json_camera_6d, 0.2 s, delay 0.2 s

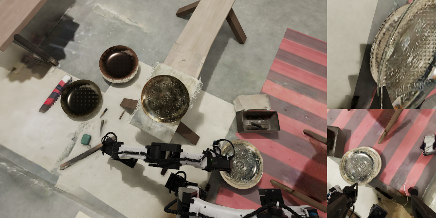R 397 350 677, 49 18 85, 11 96 -26, 94. L 315 300 1058, 51 24 83, 86 -6 -51, 3. Camera 1218, 0 -27 -96
{"right": {"position": [0.397, 0.350, 0.677], "rotation": [0.866, -0.222, -0.448, 0.110, 0.959, -0.263], "gripper": 0.094}, "left": {"position": [0.315, 0.300, 1.058], "rotation": [0.072, -0.969, 0.236, 0.860, -0.059, -0.507], "gripper": 0.003}}

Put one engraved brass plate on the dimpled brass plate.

{"right": {"position": [0.397, 0.350, 0.677], "rotation": [0.866, -0.220, -0.449, 0.108, 0.959, -0.261], "gripper": 0.094}, "left": {"position": [0.332, 0.309, 1.073], "rotation": [0.054, -0.975, 0.215, 0.829, -0.076, -0.555], "gripper": 0.000}}
